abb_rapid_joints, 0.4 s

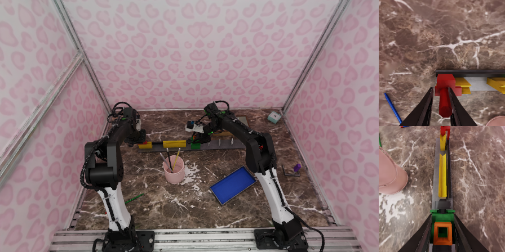R joints 26 145 127 -53 -37 -59, 461 28 69, -1 67 -74, 100 1 -1, 38. L joints 3 115 86 -42 1 1, 454 325 72, 33 0 -94, 2 -100 1, 29. Camera -117 58 883, 63 0 -77, -1 -100 -1
T_ROB_R: MoveAbsJ [26.0,144.5,127.5,-52.7,-36.6,-58.7], vmax, fine, tool0;
T_ROB_R: g_MoveTo 38.0;
T_ROB_L: MoveAbsJ [3.5,115.3,86.0,-41.6,1.2,1.3], vmax, fine, tool0;
T_ROB_L: g_MoveTo 29.2;

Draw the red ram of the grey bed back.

T_ROB_R: MoveAbsJ [25.9,144.7,126.5,-51.9,-36.5,-59.0], vmax, fine, tool0;
T_ROB_R: g_MoveTo 23.6;
T_ROB_L: MoveAbsJ [3.4,114.1,85.8,-42.0,0.7,1.2], vmax, fine, tool0;
T_ROB_L: g_MoveTo 28.2;
